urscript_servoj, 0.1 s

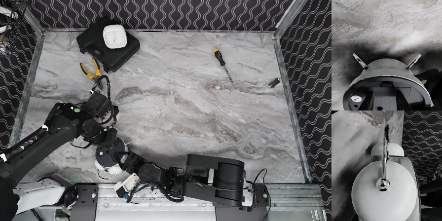R joints 79 118 33 64 16 -87, 130 126 49, 44 84 -32, 11 31 94, 53. L joints -28 80 48 -56 15 -11, 178 160 76, -8 -24 -97, -29 -92 25, 30. Camera 0 -28 852, 37 -1 -93, 0 -100 1
servoj([1.3726, 2.0513, 0.5776, 1.1218, 0.2817, -1.5254]) # right
rq_move(111) # right
servoj([-0.4960, 1.3983, 0.8445, -0.9721, 0.2553, -0.1860]) # left
rq_move(172) # left

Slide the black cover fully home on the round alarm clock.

servoj([1.3710, 1.9207, 0.5852, 0.9929, 0.2814, -1.5123]) # right
rq_move(219) # right
servoj([-0.3801, 1.3309, 0.9348, -1.1118, 0.2612, -0.1580]) # left
rq_move(173) # left
